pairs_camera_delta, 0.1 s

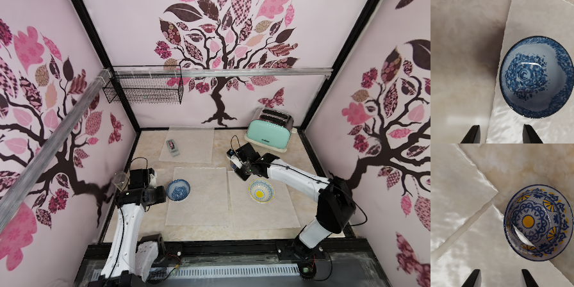R 127 132 871, -20 21 96, 67 -68 29, 35. L -247 234 786, 11 23 97, 96 -26 -5, 38. Camera 880, 1 -65 -76

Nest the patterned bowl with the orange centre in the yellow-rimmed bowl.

R: position x=-1 y=-17 z=+20 rotation rx=-4.5 ry=+6.6 rz=-1.6 grip=+2 | L: position x=+0 y=+0 z=+0 grip=-1
